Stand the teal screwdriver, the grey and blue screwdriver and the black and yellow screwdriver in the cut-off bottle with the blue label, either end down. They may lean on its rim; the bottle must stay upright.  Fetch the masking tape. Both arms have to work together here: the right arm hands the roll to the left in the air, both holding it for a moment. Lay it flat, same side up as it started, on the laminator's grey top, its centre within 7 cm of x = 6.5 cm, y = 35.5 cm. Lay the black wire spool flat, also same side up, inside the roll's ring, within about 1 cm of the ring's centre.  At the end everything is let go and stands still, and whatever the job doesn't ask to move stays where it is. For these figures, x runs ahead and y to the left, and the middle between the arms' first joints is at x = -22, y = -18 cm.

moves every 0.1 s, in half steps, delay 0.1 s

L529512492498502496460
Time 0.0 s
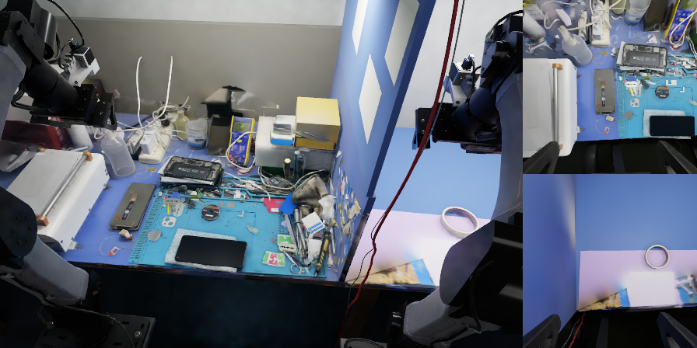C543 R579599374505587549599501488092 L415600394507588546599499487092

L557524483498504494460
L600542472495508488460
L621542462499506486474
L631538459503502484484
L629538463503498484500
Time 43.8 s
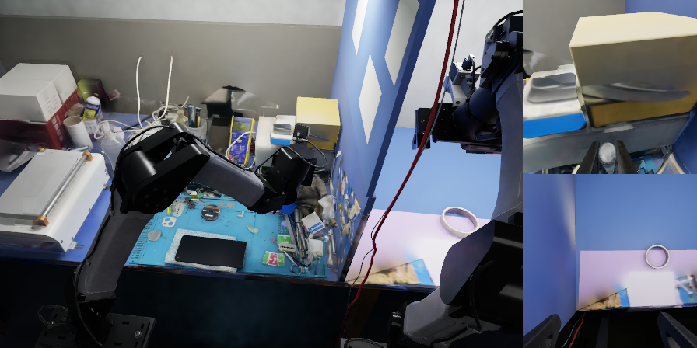C543 R579599374505587549599501488092 L523646426525524594596507473016

L500502498498500500495
L500502498498500500495
L500494500498500500507
L500486502
L500466502
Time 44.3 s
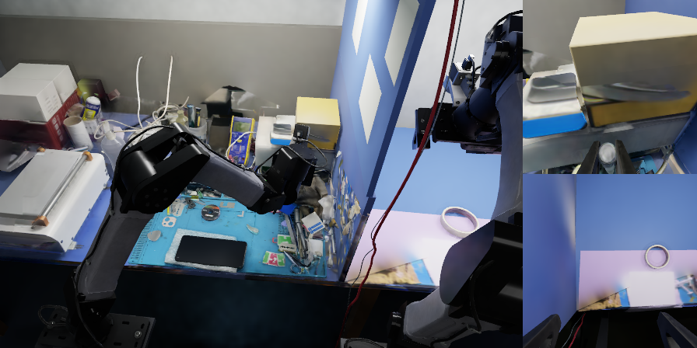C543 R579599374505587549599501488092 L523646426525524594596507473015

L500446502
L500426502
L498406500
L496408500
L494410500505498494500
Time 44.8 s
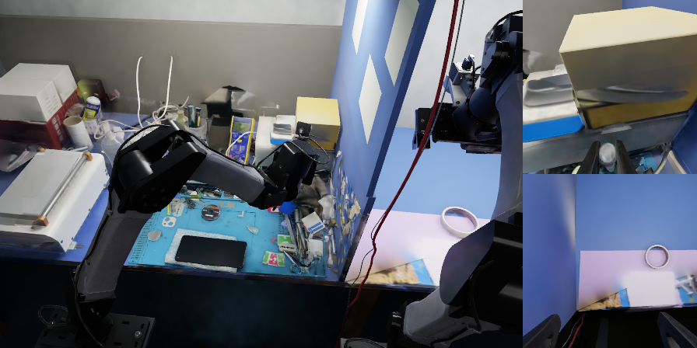C543 R579599374505587549599501488092 L524645426525528593595509471015

L494408502509496491500
L494408504511494489500
L494408504511494489500
L494408504511494489500
L494410504513494489500
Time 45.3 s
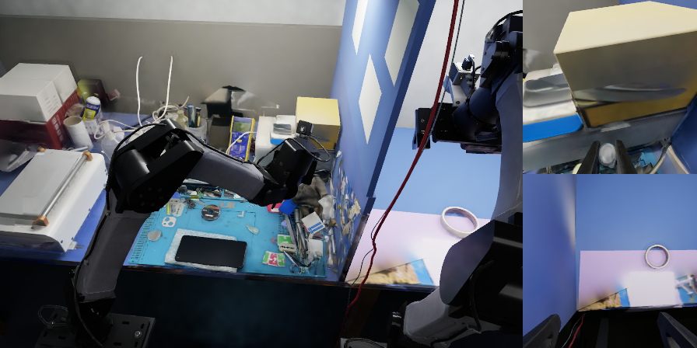C543 R579599374505587549599501488092 L524645425525532591595511470015

L497412506513494487500
L497414506515494485500
L499418508515494485500
L501420510517494483500
L501422510517494483500
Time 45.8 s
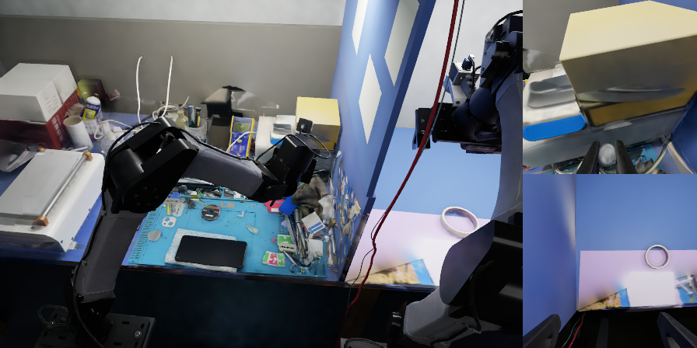C543 R579599374505587549599501488092 L523641425525532591595511470016

L501442508513494487500
L502524502
L506594498487504517500
L508610497484506521500
L508608495484506519500
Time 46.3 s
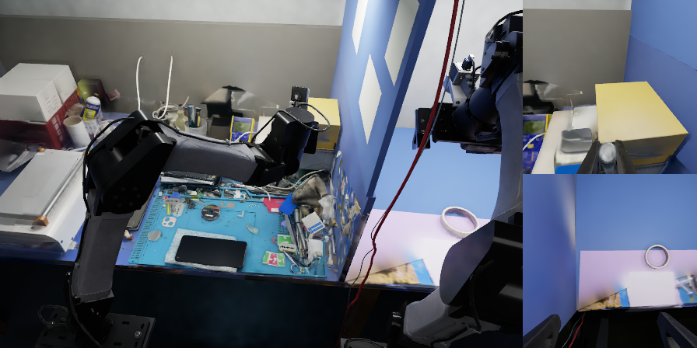C543 R579599374505587549599501488092 L523620427524516596597500476015

L508598495486506519500
L506566496489506513500
L508528495494506504500
L506506496
L504502498
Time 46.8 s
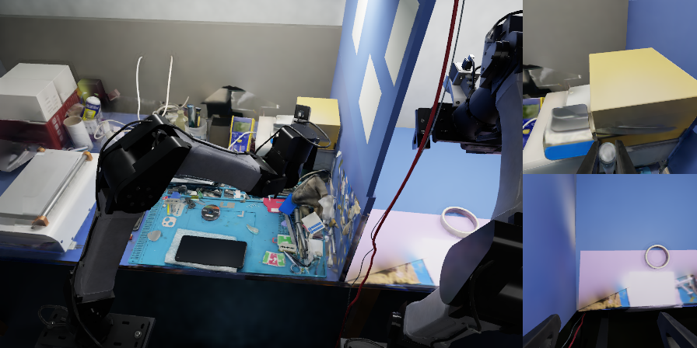C543 R579599374505587549599501488092 L523633426524523594596507474015

hold
hold
hold
hold
hold
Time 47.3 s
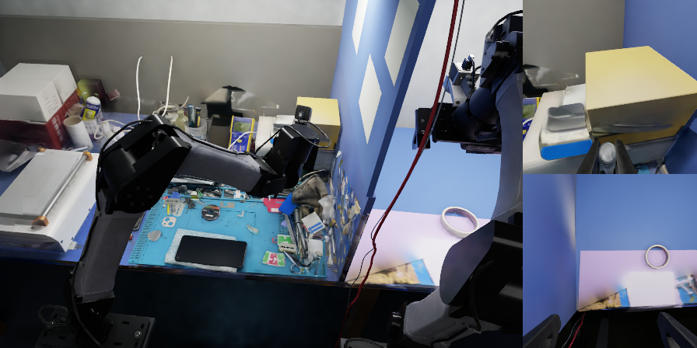C543 R579599374505587549599501488092 L523634426525524594596507473015

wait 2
L500470494
L501442488
L498394480
L496338476501498494500
L446326478501496486500
L394348481496494480500
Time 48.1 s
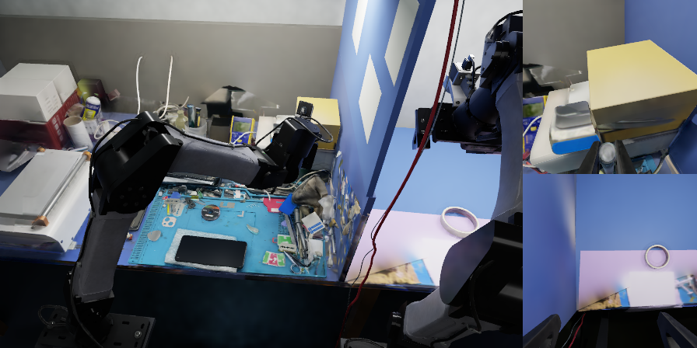C543 R579599374505587549599501488092 L522628425524529593595512472015

L347412497487494485500
L325470520481492490500
L331506548478494496500
L348514557478498498500
L365504567482500496500
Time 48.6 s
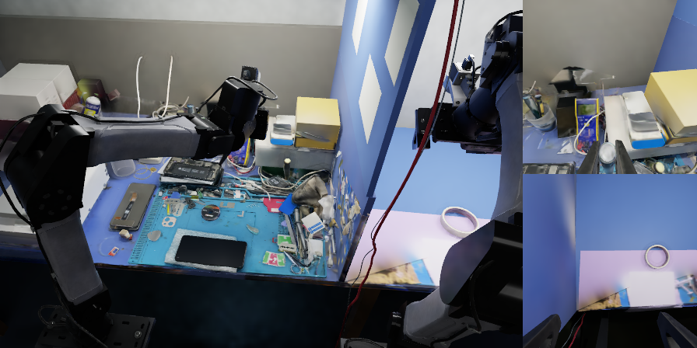C543 R579599374505587549599501488092 L491615429518535592598504479015

L373494571486504495500
L394486583490506499500
L414476595494510500500
L449462617500512502500
L471468631502514504500
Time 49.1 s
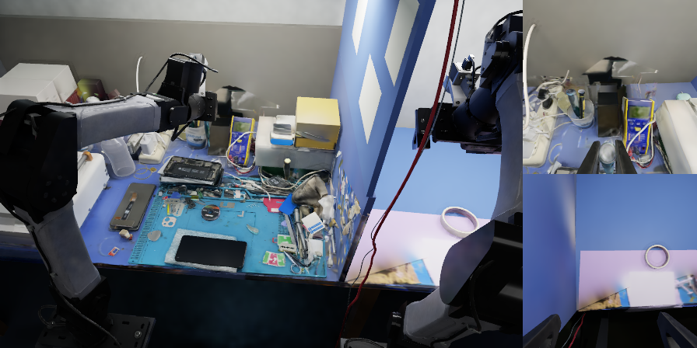C543 R579599374505587549599501488092 L462618447512546588599501486015

L481480634502512506500
L481482632503512508500
L481500614502510506500
L484518594502508506500
L492552551502508504500
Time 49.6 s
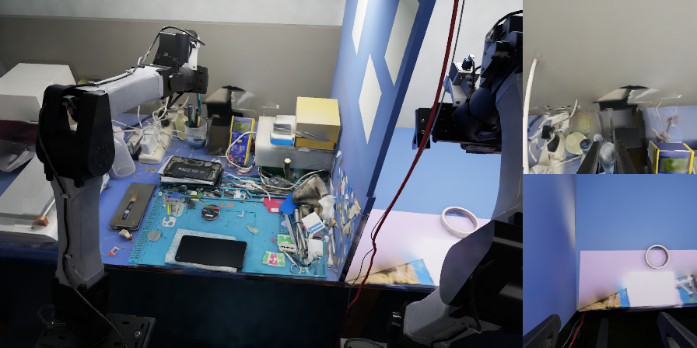C543 R579599374505587549599501488092 L455618474513546588599503483015

L502570526502508504500
L507574511506506501500
L509574513510504499500
L507566517514504499500
L510556519516504497500
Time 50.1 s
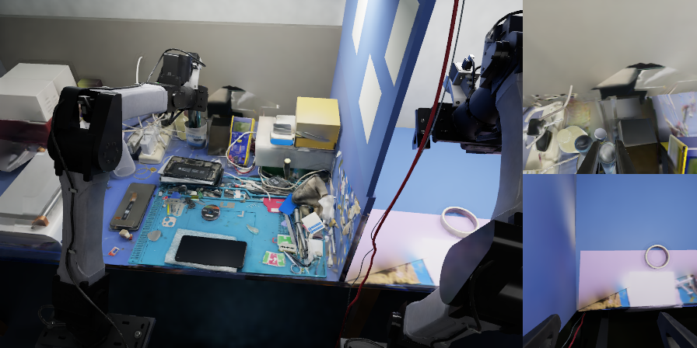C543 R579599374505587549599501488092 L454636475514552585598505481015

L510534519516504497500
L510516521518504497500
L510496521516502497500
L510488519516502497500
L507486515514502499500
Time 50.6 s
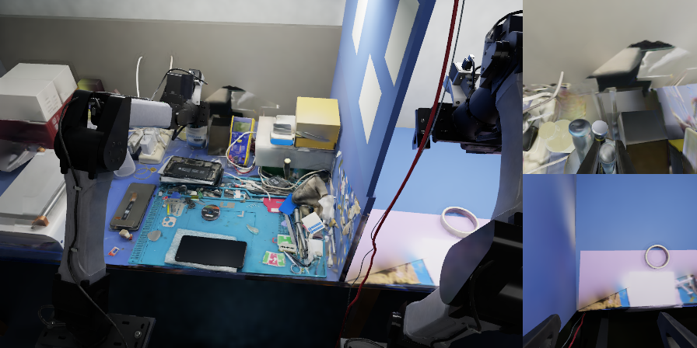C543 R579599374505587549599501488092 L454645476514550585598505481015

L507488515512502499500
L505492514510502499500
L505492514508502499500
L505494510508502499500
L505494508
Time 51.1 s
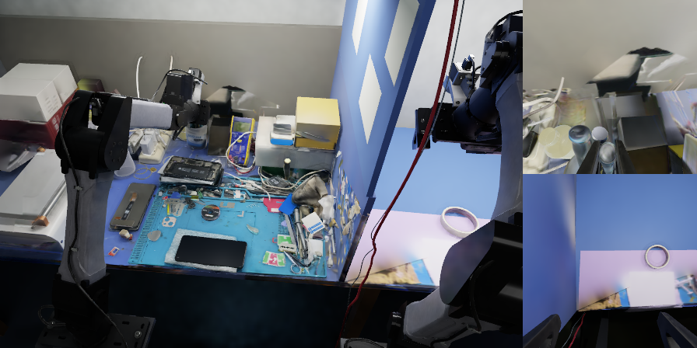C543 R579599374505587549599501488092 L454645477515547587598505481015

L502492506
L502496502
hold
hold
hold
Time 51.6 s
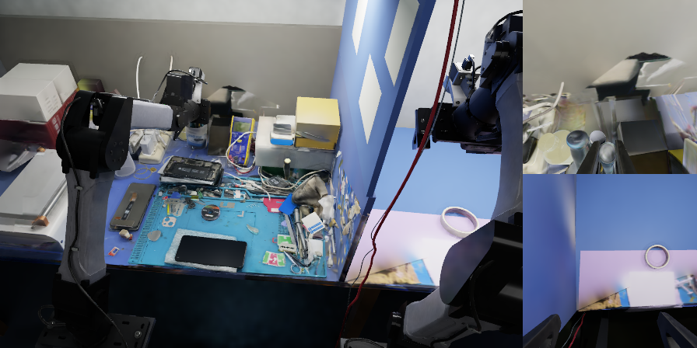C543 R579599374505587549599501488092 L455644478515545588598505480015

hold
L500502500498500500514
L500502500498500500513
L500502500498500500508
hold
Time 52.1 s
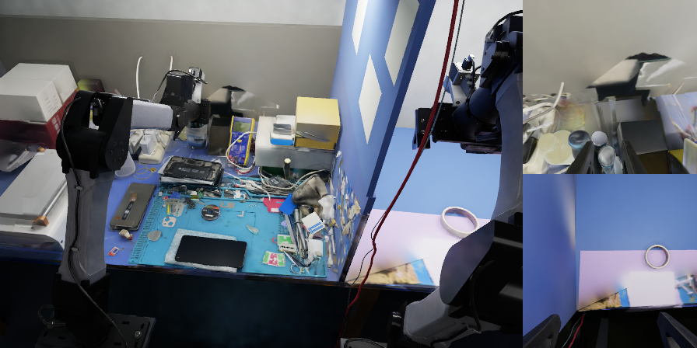C543 R579599374505587549599501488092 L455644478515545588598505480028

hold
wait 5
R500500500500500500460 L500478472
R500500500500500500460 L499456444
R500500500500500500460 L504426397496506500500
R500500500500500500477 L513384360496510498500
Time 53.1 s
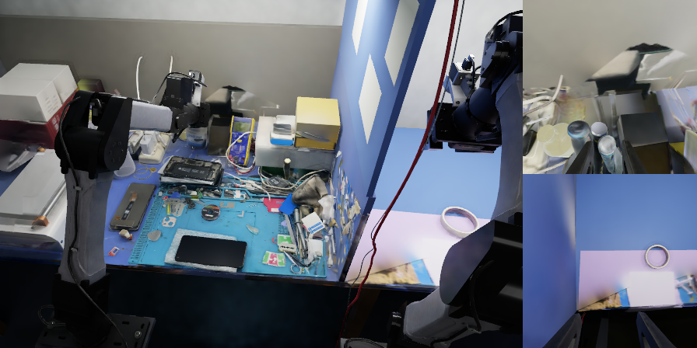C543 R579599374505587549599501488048 L454646474515549586598505480028

R500500500500500500487 L533356343500516498500
L546362334498520496500
L552406325490524499500
L551448319480526504500
L551474315476530506500
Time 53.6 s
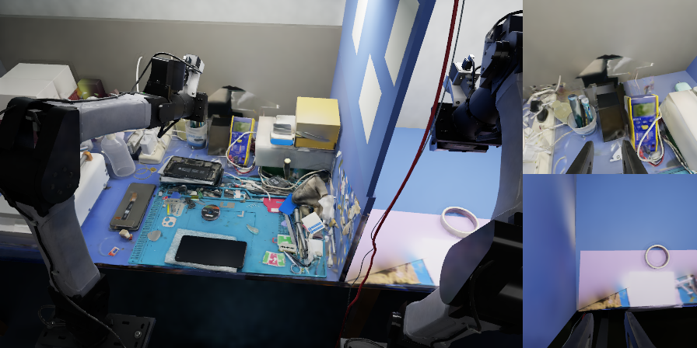C543 R579599374505587549599501488031 L461621446526548584595504468028

L551480313476532506500
L548482309476534506500
L546486308479536508500
R518520499502506500500 L540494306479540510500
R538542499506510498500 L534502305479544512500
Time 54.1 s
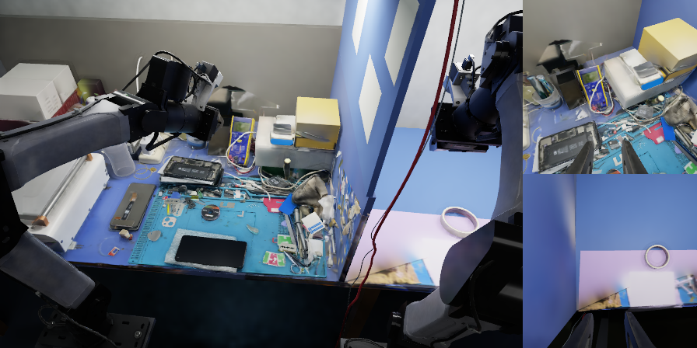C543 R580599374505587549599501488031 L476612408545557569582503443028

R566572499512518495500 L524510305479550516500
R582580501519522492500 L518514304481554518500
R591578511527522490500 L508520303484564521500
R594572520531520487500 L502524303486570523500
R596570526533518485500 L491528314488576525500
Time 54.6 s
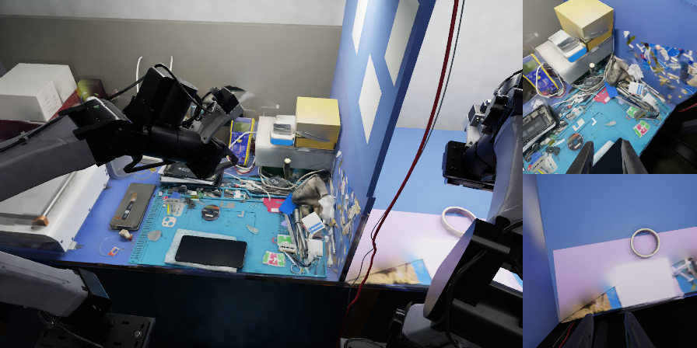C543 R595621369515587547595501469031 L485609372562566542554503416028

R599570528533518483500 L487528322490582525500
R601568528535520483500 L481520339492584521500
R605566529535520481500 L479510349493588515500
R607566531533520481500 L480494359497590506500
R609572533531520481500 L481486363496592498500
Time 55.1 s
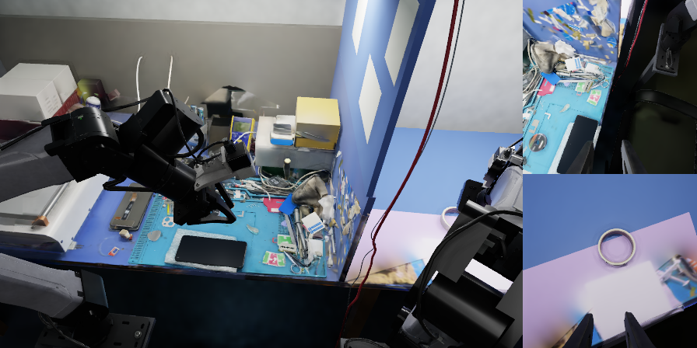C543 R611640368526582551588501453031 L486614346565576508510502400028

R596566544527514484500 L480484379496586494500
R585554555525510486500 L481484393493578493500
R567528561523506486500 L483486415493564493500
R553516556521504488500 L484488431493552493500
R531502540517502491500 L484490451494536495500
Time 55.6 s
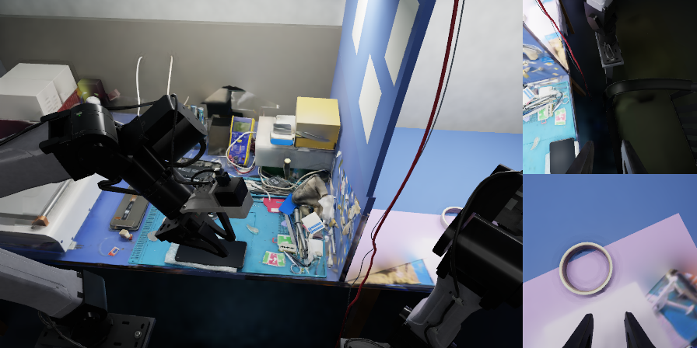C543 R626656374535576554584500446031 L486612329563574476464500407028

R518496527511500493500 L483490463496522496500
R509492517510500495500 L484492473496514498500
R507496511508500497500 L484494477496510498500
R505498510506500500500 L484494479496508498500
R503500508 L484494481496506500500
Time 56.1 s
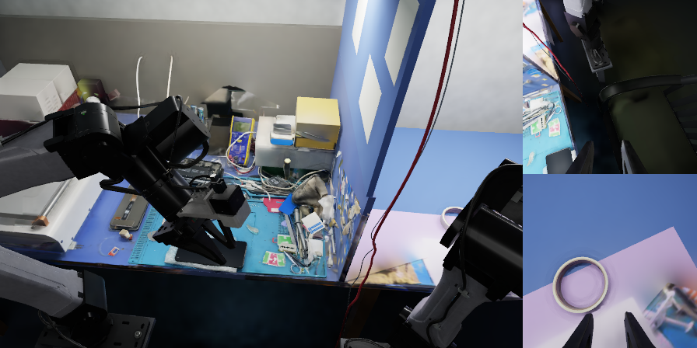C543 R629655377538573557584499445031 L486611326562572469455500411028

R500502506 L485496483
R499502506 L487494489
R498502504 L491494493
L496494496
hold
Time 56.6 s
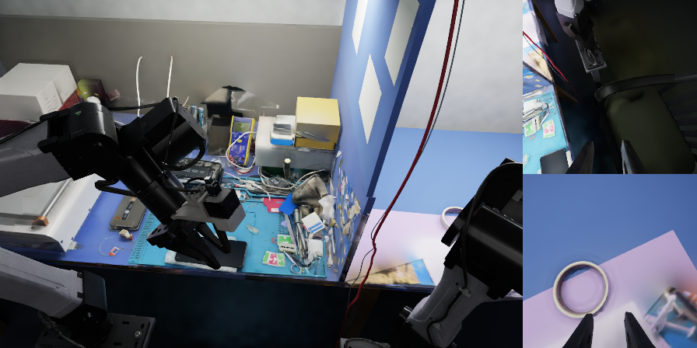C543 R630655378538571559583500445031 L484610323561572466453499412028

hold
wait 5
R512524521
R524548542
R531562558
R540546567503500494500
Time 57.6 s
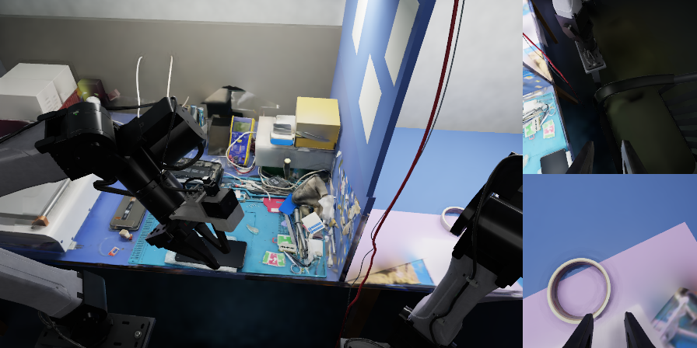C543 R629664380534575557584503446031 L484610323561572466453499412028

R545514558509502487500
R546498546511504483500
R539494531509506485500
R532498523507504487500
R528498520505504488500
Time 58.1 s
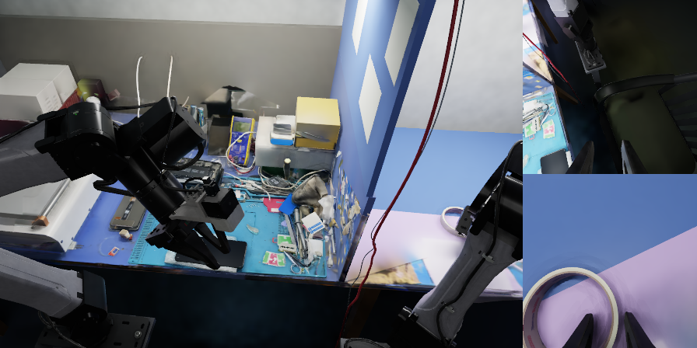C543 R632674387534574558584504446031 L484610323561572466453499412028

R523498516503504490500
R519496510501504492500
R515496507500504494500
R512496505498504494500
R512494505498504494500
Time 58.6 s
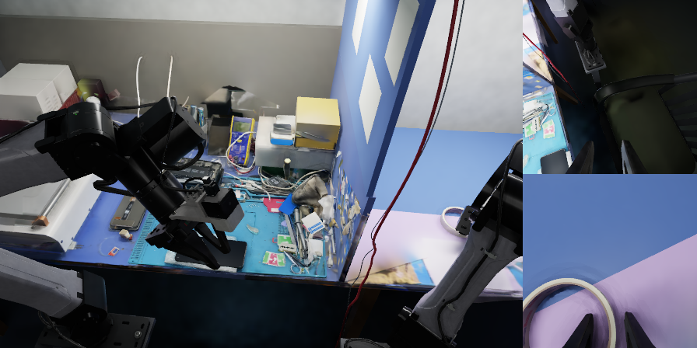C543 R634674388535572560584503446031 L484610323561572466453499412028

R512494505498504494500
R512494505498504494500
R512494505498502494500
R512494503
R510494503
R506494501
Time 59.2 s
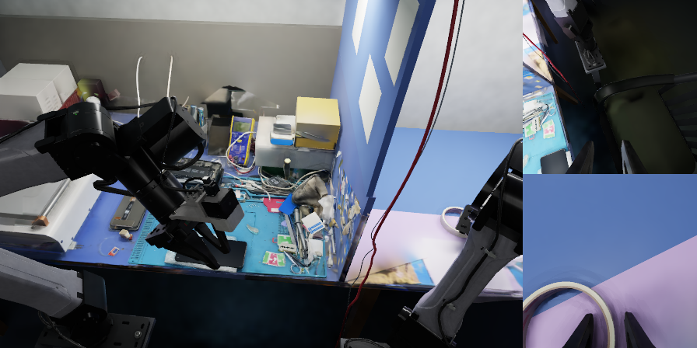C543 R635674388537572559584501445031 L484610323561572466453499412028

hold
hold
hold
R498500500500500500494
R498500500500500500494
R498500500500500500488
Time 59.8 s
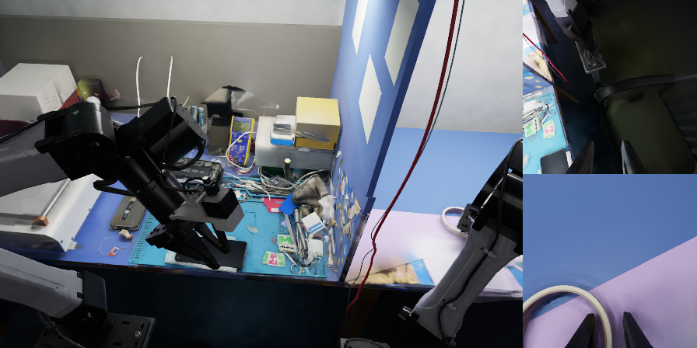C543 R635674389538572559583501445026 L484610323561572466453499412028

R498500500500500500488
R498500500500500500489
R500500500500500500492
R500500498500500500493
R500500498500500500494
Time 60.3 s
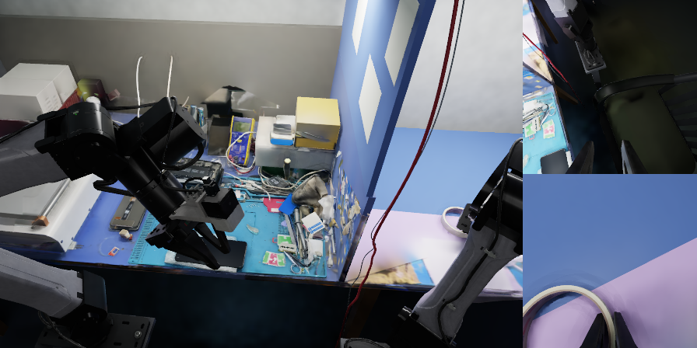C543 R635674389538572559584501445011 L484610323561572466453499412028

R500500498500500500494
R500500498500500500495
R500500498500500500504
hold
hold
hold
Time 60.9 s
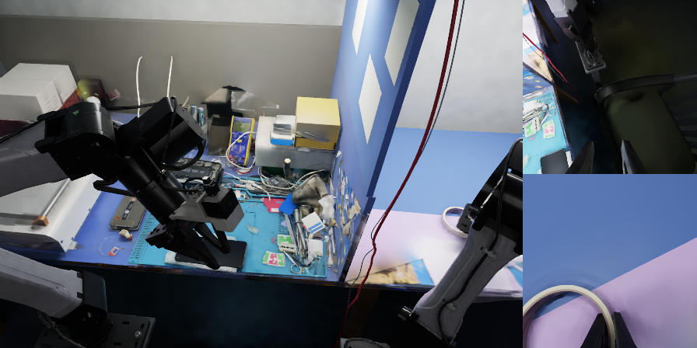C543 R635674389538572559584501445010 L484610323561572466453499412028

hold
R500468496
R500438496
R491388483500504500500
R486342475504506498500
R470326456504508498500
R453340438502510502500
R431374417497510508500
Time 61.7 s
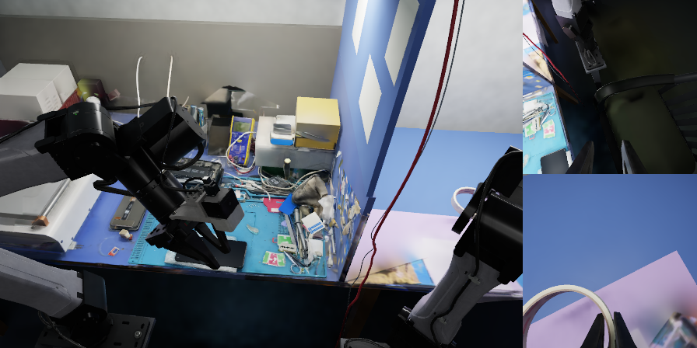C543 R633649386541568561583499445010 L484610323561572466453499412028

R418396404493512511500
R409410395493512511500
R405414389495514510500
R396428384495512508500
R390440381495512508500
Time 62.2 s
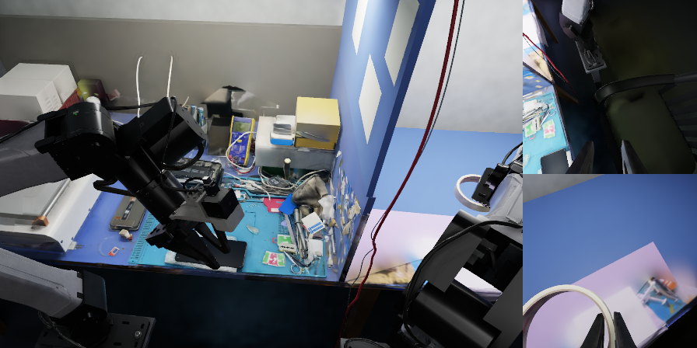C543 R616624367545567559580499440010 L484610323561572466453499412028

R383458375495510508500
R379472374495510510500
R373490374495506510500
R371502374495504510500
R369518374495498508500
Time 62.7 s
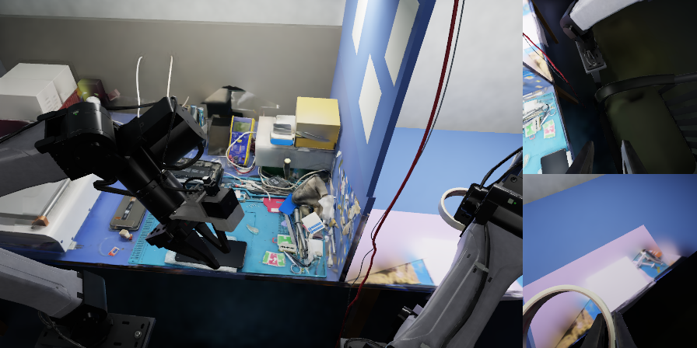C543 R596616347548565559578499438010 L484610323561572466453499412028

R369526376495492508500
R372534388495470508500
R375534398495452508500
R405526418495444506500
R431516438494444504500
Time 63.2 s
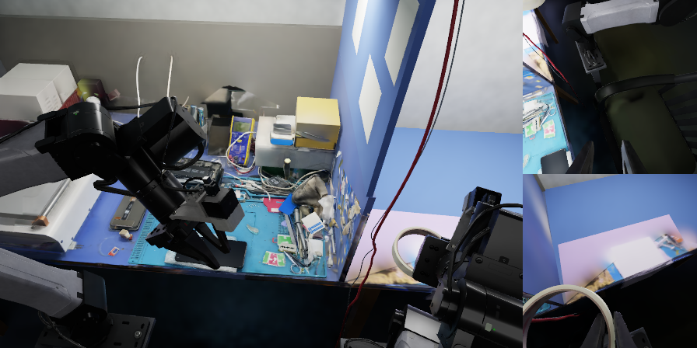C543 R570617327533562571591500458010 L484610323561572466453499412028

R445512460494434504500
R451506470498428502500
R456500474500428502500
R462498475502430502500
R464498477502430502500
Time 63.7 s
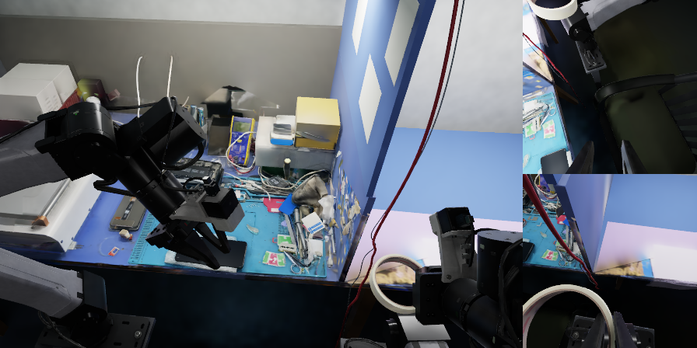C543 R559619321493565576600500509010 L484610323561572466453499412028

R464498477502428502500
R464498477500428502500
R464498479500426502500
R454498482498426502500
R447498488498428500500
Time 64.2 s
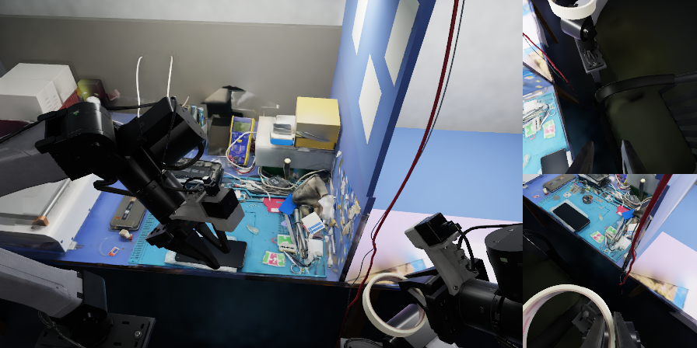C543 R551619317454565560579500561010 L484610323561572466453499412028

R411492513496440498500
R372486535494446497500
R346488555496464498500
R330486560498472504500
R331494566503484510500
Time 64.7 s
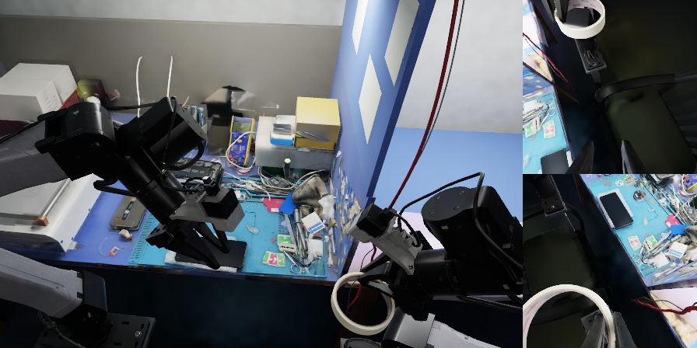C543 R533619320441573533549500587010 L484610323561572466453499412028

R338498584503502514500
R358508582505508516500
R376512576505508516500
R405508562505508518500
R426504552505508516500
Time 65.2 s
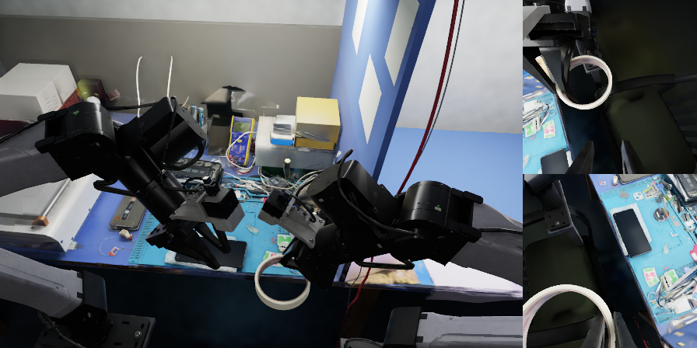C543 R505625333441576528544501590010 L484610323561572466453499412028

R455498534505508514500
R476492520503506512500
R489494513503506510500
R495498508500506506500
R499502508500506504500
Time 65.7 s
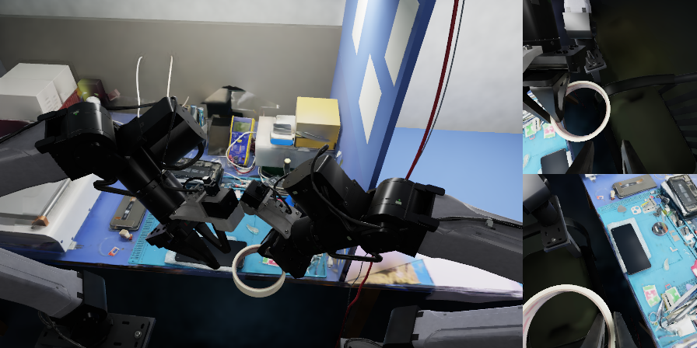C543 R498625337439573531545501589010 L484610323561572466453499412028

R500504506500506504500
R500504506
R500500504
R500494504
R500494502
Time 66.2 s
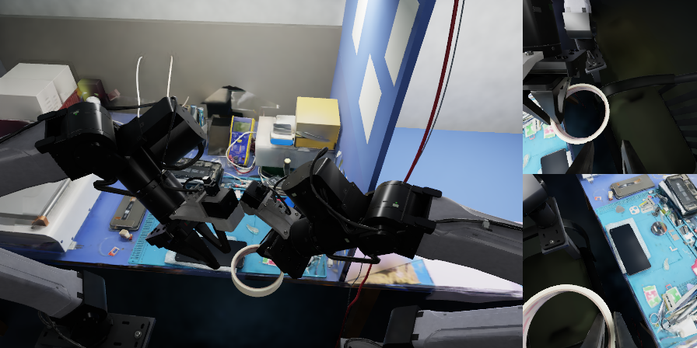C543 R498626338438572532547501588010 L484610323561572466453499412028

R502496500
R502496500
hold
hold
hold
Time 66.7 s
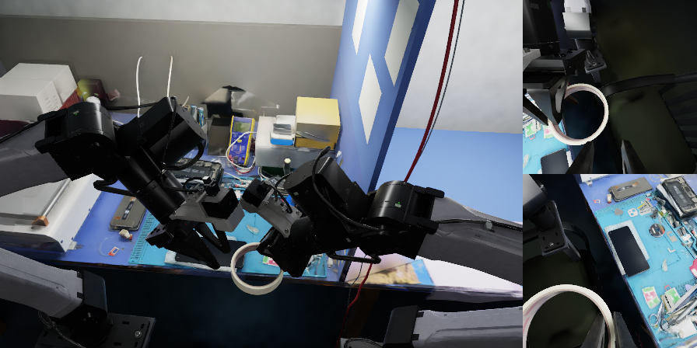C543 R498625338438571533548501588010 L484610323561572466453499412028

hold
L525514488
L552528476
L562544473
L561558481
L542556497500492500500
L528548504500492498500
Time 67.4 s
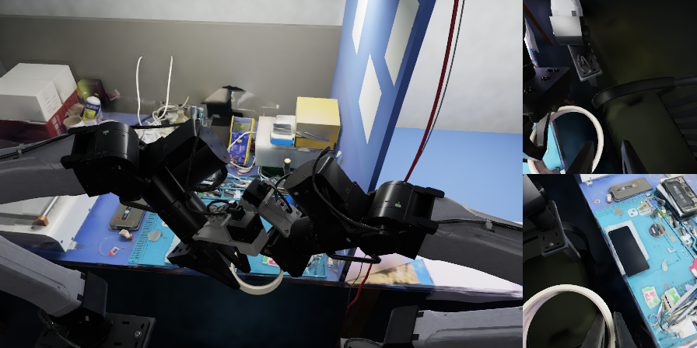C543 R498625338438571533548501588010 L492616317559572464450498414028

L517540507502494498500
L512536503
L508530501
L504528502
L502524502
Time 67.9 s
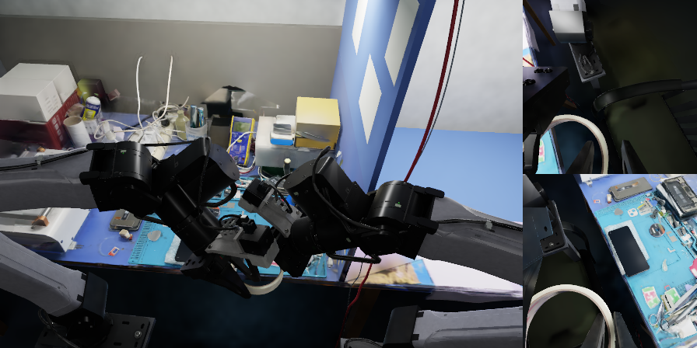C543 R498625338438571533548501588010 L495621317561571466452499412028

L500520502
L498518502
L496518502
L496518502
L494518502
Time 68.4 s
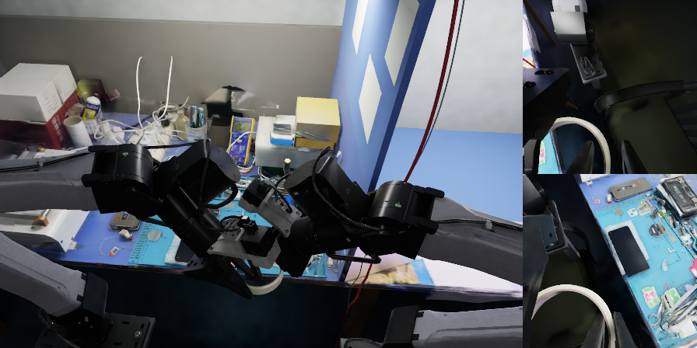C543 R498625338438571533548501588010 L496622318562571466452500412028

L496514500
L498508502
hold
hold
L500500500500500500494
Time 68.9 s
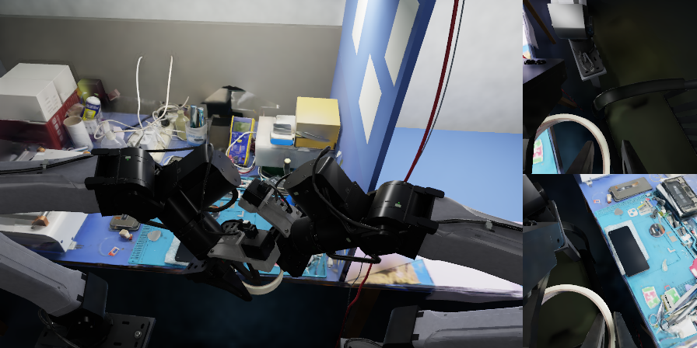C543 R498625338438571533548501588010 L495624318561572466452499412028

L498502500500500500494
L498500500500500500488
L498500500500500500488
L500498500500500498490
L498498496496500500493
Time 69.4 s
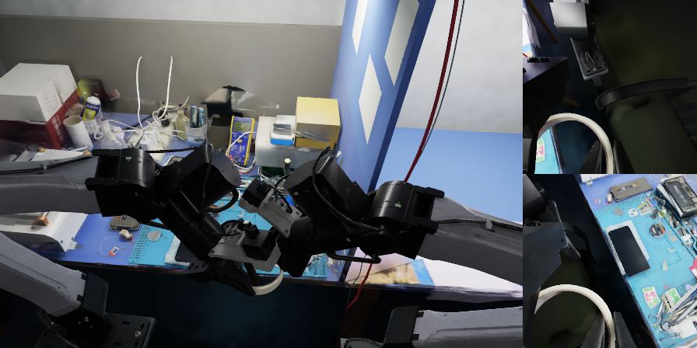C543 R498625338438571532548502588010 L496624318561572468453500412012

L496498494496502500494
L496498494498504500494
L496498494500504498495
L498498494500504498495
L498498494500504498504
L496498494
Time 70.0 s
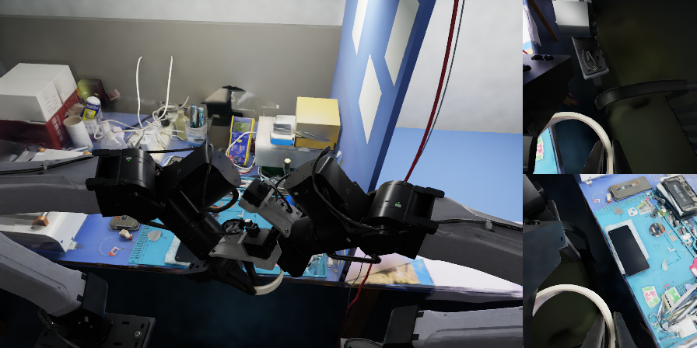C543 R498625338438572532548502588010 L496624319561572468455499411010

L496498494
L498498494
L496498494
L496498494
L496498494
L498496494
R498498500500498500519 L498496494
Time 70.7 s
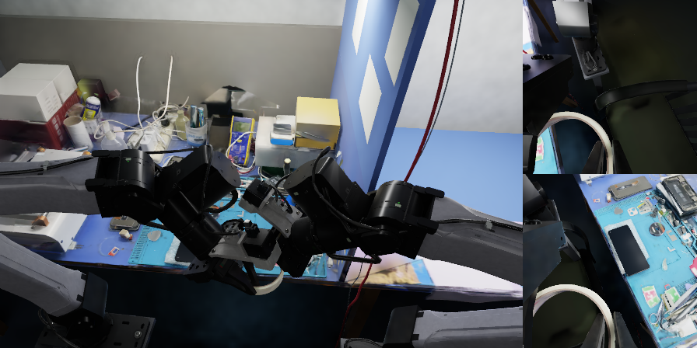C543 R498625338438572533548502588010 L496624319562572468455499411010

R500500500500498500519 L498496494
R500500500500500500512 L500496498
L502500504
L502500504
L502500504
